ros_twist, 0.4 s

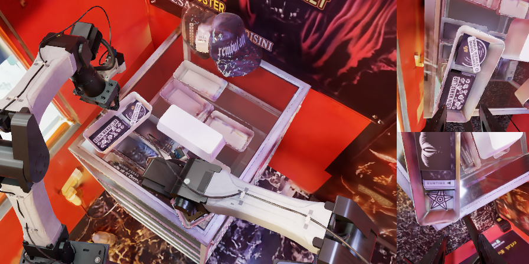R 152 -27 134, 23 -11 -97, 56 -80 22, 39. L 383 246 111, 1 -19 -98, -33 -93 18, 40. Camera -45 -27 938, 41 4 -91, 9 -100 0

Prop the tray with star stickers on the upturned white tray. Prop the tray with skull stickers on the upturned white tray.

right_twist: {linear: {x: -0.022, y: 0.117, z: -0.015}, angular: {x: 0.00, y: -0.01, z: 0.00}}
right_gripper: {position: 0.040}
left_twist: {linear: {x: 0.010, y: 0.052, z: 0.005}, angular: {x: -0.05, y: -0.03, z: -0.34}}
left_gripper: {position: 0.040}
